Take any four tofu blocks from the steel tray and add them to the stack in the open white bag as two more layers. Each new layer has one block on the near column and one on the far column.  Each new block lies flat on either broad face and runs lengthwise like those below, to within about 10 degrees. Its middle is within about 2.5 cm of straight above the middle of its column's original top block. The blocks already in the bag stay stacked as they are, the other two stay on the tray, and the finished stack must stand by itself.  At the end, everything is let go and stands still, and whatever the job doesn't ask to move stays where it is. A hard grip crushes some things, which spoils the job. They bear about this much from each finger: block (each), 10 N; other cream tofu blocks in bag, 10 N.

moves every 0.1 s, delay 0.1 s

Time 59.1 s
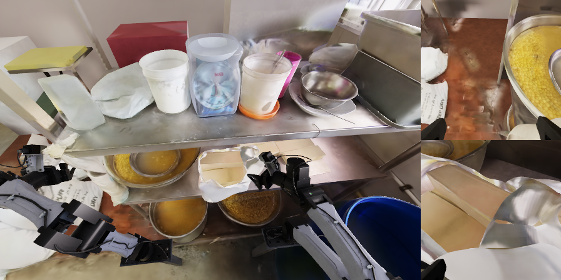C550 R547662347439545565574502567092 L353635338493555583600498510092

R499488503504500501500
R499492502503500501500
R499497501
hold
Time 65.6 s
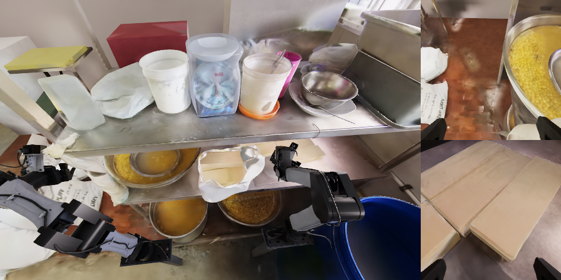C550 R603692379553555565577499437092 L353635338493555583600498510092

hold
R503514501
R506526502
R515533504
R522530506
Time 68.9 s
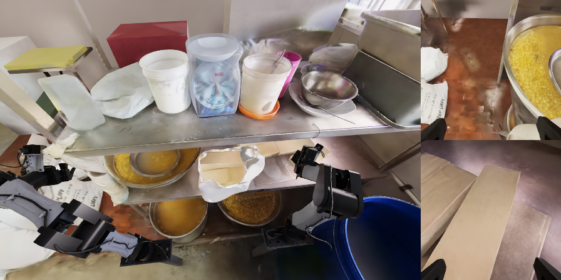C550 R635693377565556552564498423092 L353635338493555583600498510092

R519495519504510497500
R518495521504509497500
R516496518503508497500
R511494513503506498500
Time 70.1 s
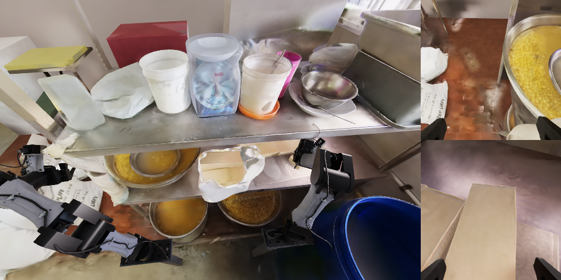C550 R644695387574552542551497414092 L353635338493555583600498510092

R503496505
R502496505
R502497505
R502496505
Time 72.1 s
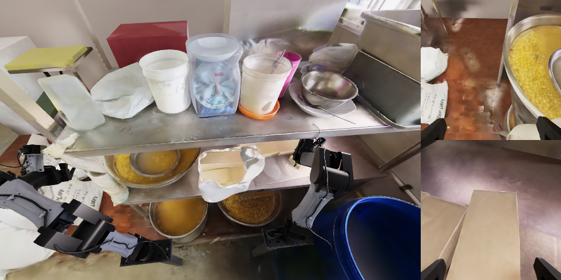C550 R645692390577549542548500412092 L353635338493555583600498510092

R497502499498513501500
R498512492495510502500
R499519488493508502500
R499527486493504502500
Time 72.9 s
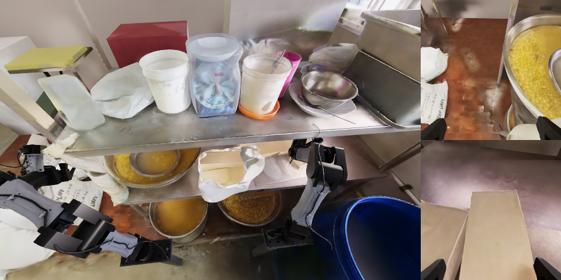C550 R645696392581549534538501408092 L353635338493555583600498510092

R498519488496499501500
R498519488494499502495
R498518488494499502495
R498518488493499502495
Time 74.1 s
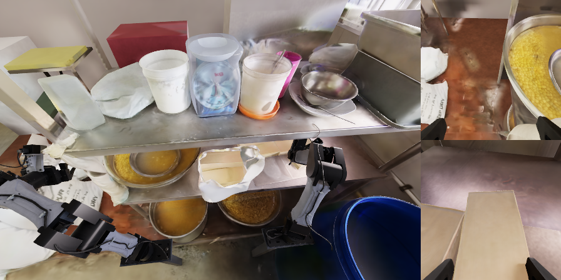C550 R645697391582545534537502407075 L353635338493555583600498510092

R496514495495499504500
R496514495495498504500
R495514496496498504500
R495514496496498504500
R495508496496498503495
R495503496496498502495
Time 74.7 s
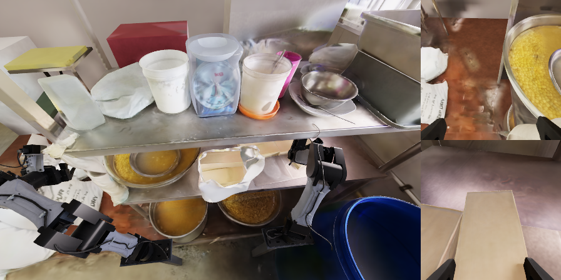C550 R646697390583545534537501407071 L353635338493555583600498510092

R495492496497498501495
R496481495497499499495
R497469494498500498495
R498457494499500496495
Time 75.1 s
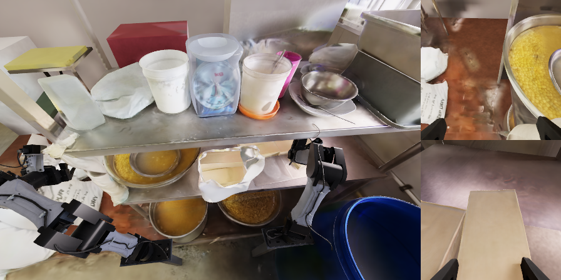C550 R645697391581548535540501408064 L353635338493555583600498510092

R500458494500502495495
R503459496502503493495
R505460499504503492495
R506460501505503492495
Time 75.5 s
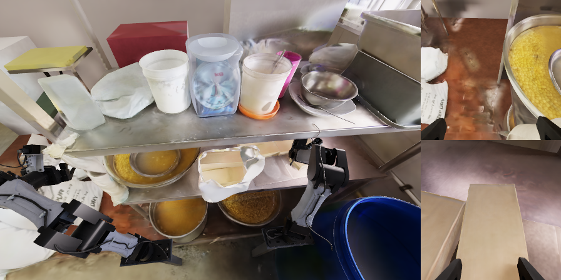C550 R643697389579552534541497409057 L353635338493555583600498510092

R506460501505503492495
R506460501506503492495
R507461504507503492495
R506465506508503493495
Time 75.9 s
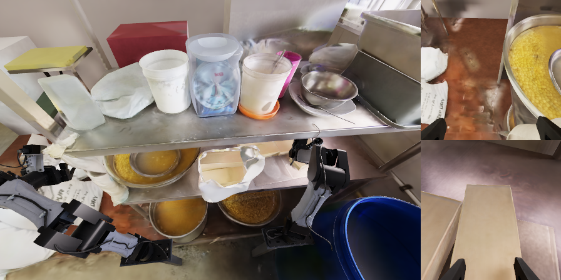C550 R643694387580551532540494409051 L353635338493555583600498510092

R504475507507502495495
R503484508506501497495
R502489509506500498495
R501490509505499498500
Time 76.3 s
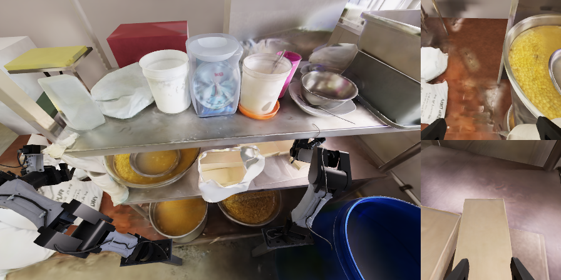C550 R645689387583546531538495408043 L353635338493555583600498510092

R501493507505499499500
R500496505503499499500
R500498503
hold
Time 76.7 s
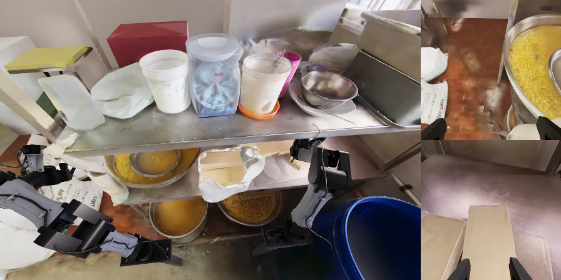C550 R645687389583544533538498408042 L353635338493555583600498510092

hold
hold
R499502500
R499502500
hold
R499502500
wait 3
R499508499499499503540
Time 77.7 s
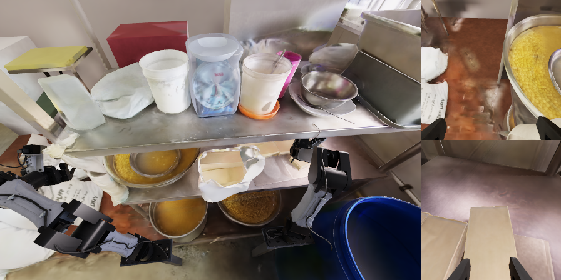C550 R645686389583544534538498408042 L353635338493555583600498510092

R499514498498498505540
R499520496498497506532
R499526494497497507511
R501528492496498506506
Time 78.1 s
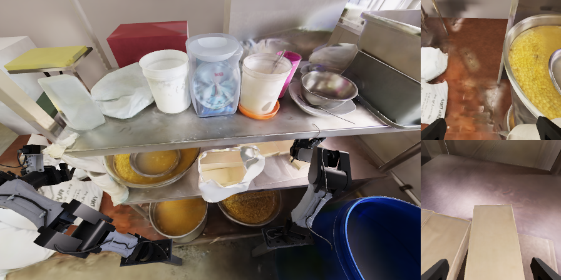C550 R644687390581545537541500409088 L353635338493555583600498510092

R501530490496499505500
R502534490496501504500
R503538490496501504500
R504542491496502503500
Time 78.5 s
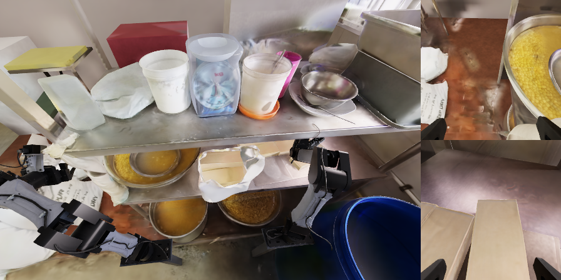C550 R643690391579547539544501410091 L353635338493555583600498510092

R503544491495503503500
R503538491496503503500
R503530491497503503500
R503523490497503502495
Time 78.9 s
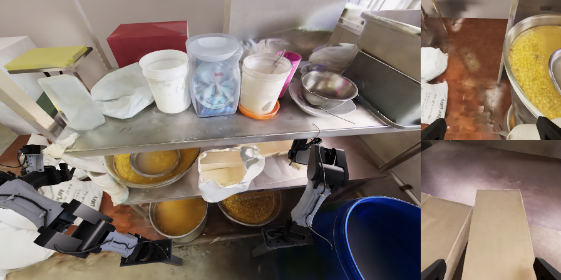C550 R643695391579548538544500410091 L353635338493555583600498510092

R503523489497503503495
R503524489496503503495
R503524488496503503495
R502522489496503503495
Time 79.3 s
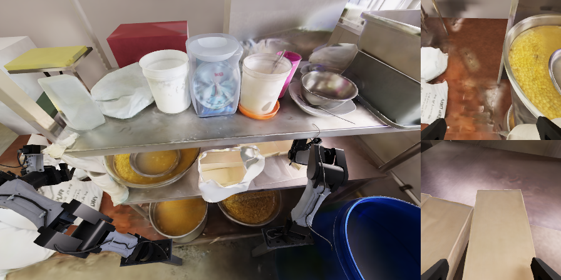C550 R643697391579548538543500410084 L353635338493555583600498510092

R502516491497502502495
R501515492497502503495
R500515492496501503495
R499515493496500503495
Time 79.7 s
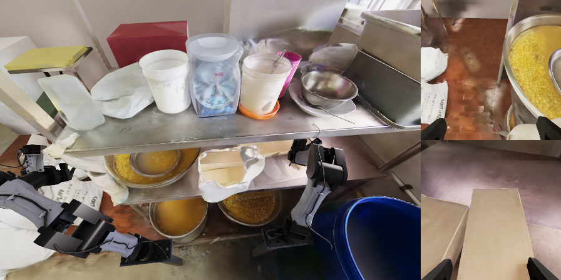C550 R644697390580547537541501409078 L353635338493555583600498510092

R498515494496500503495
R498514494496499503495
R498514495495499503500
R497514495495499504500
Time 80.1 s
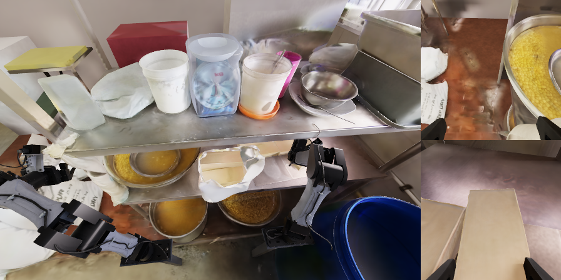C550 R644697390581546536540501408071 L353635338493555583600498510092

R497514496495499504500
R497514496495499504500
R497514496495499504500
R497509496495499503495
R497503496496499502495
R496492496496498501495
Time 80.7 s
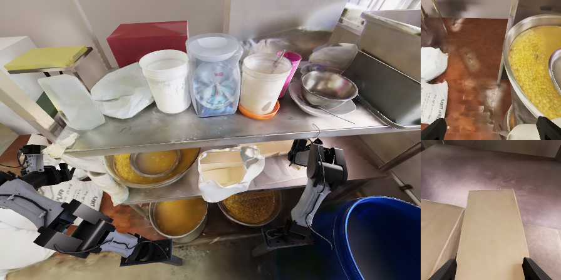C550 R645697389581546536540501408067 L353635338493555583600498510092

R496481496497498500495
R497469496497498498495
R497458496498499496495
R498459497499499496495
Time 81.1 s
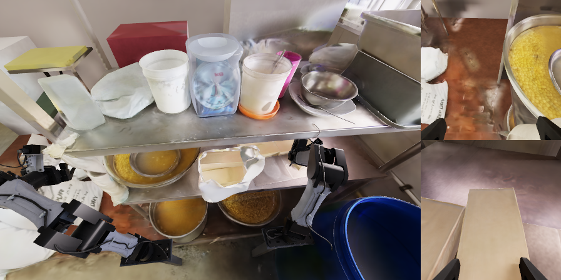C550 R644697388580548535540499409061 L353635338493555583600498510092

R499460501501499495495
R500462504502499495495
R500464505503499494495
R501462506504499494495
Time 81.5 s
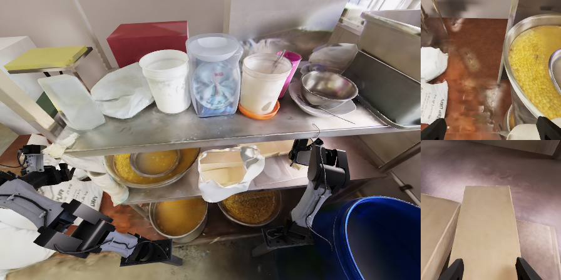C550 R644696387580550533540496409053 L353635338493555583600498510092

R501461507505499494495
R501463506505499494495
R502470506504500495495
R502481505503500497495
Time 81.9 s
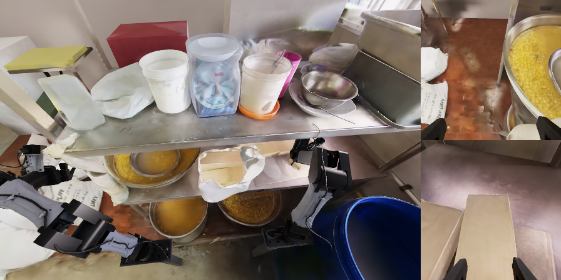C550 R644689387581546536541498409046 L353635338493555583600498510092

R501492504501500498495
R499499501
hold
R498501501
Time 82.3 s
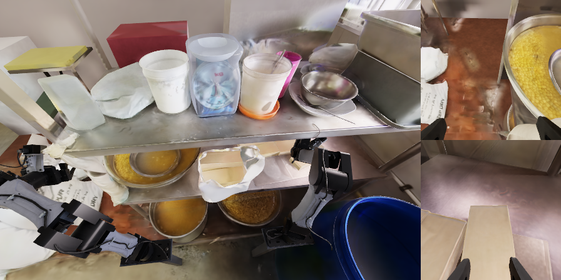C550 R645687388582544535540498409042 L353635338493555583600498510092

R498501501
R498501501
R498501501
R498501501
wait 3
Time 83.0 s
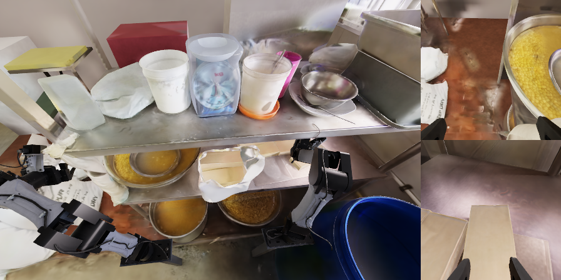C550 R644687388582544536541498409042 L353635338493555583600498510092

hold
R500507500500500502540
R499514500499500504540
R499520500498500506532
R499526500497500508511
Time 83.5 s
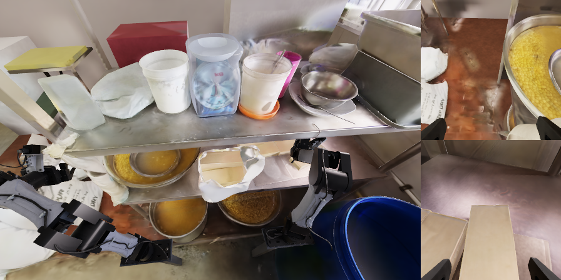C550 R644687388582544536541498409086 L353635338493555583600498510092

R499529500497500507506
R500530501497499506500
R500534501497499505500
R500537501498499505500
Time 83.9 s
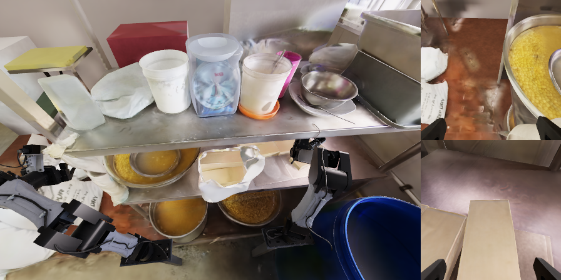C550 R644690388581547535541497409091 L353635338493555583600498510092

R501537501499500504500
R501536500500500504500
R501531499501500503500
R500525499501500503500
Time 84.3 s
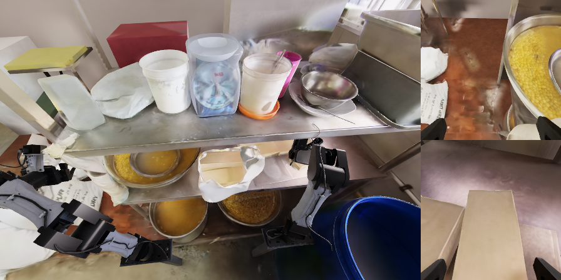C550 R644695388581548534541496409091 L353635338493555583600498510092

R501521499501500503495
R501519499501500503495
R501519499500500503495
R500520498500500503495
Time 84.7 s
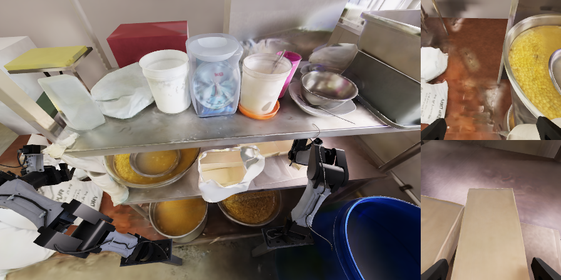C550 R644696389581548535541497409086 L353635338493555583600498510092

R500520498500500504495
R500518497499500503495
R500511498500500502495
R501504500501500501495
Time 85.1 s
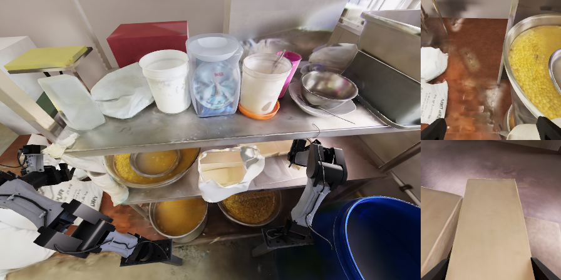C550 R643700388580550534541497409080 L353635338493555583600498510092

R500504500500499501495
R500504500500499502495
R499504501500499502495
R499504500500499501495
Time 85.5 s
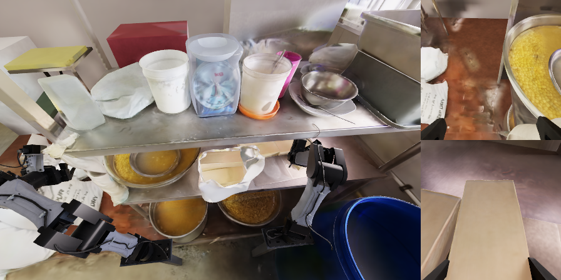C550 R644700388580549534541498409076 L353635338493555583600498510092

R499504500500499501495
R500498500500499501508
R500493500500499500500
R500482500501499498500
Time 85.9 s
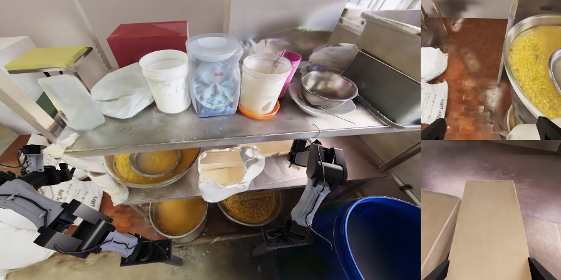C550 R644700388580549534541498409076 L353635338493555583600498510092

R500471500501499497500
R500459500502500496500
R500447500502499494500
R499448501503499494500
R502449501504501493500
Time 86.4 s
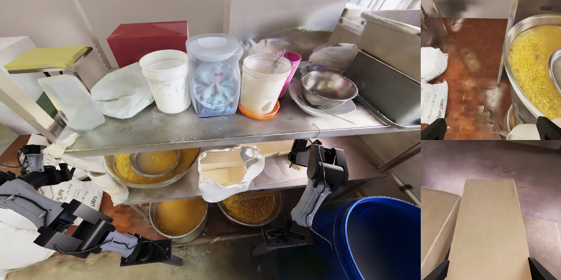C550 R643700387578552535543497410076 L353635338493555583600498510092

R504449502505502491500
R505449503506502491500
R505449503506502490500
R505449503506502490500
